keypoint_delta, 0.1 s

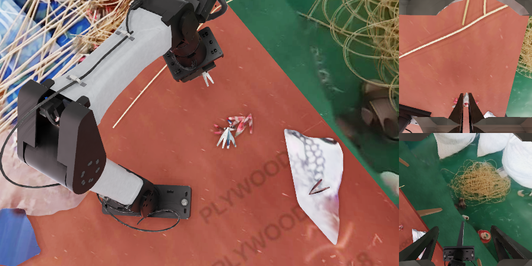R 366 518 257, 3 86 51, 100 0 -6, 92. L -174 765 278, 0 100 -1, 90 0 43, 10. Camera 844, -23 96 18, 97 23 0

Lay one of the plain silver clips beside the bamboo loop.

R500500500 L462510572496501485500500502
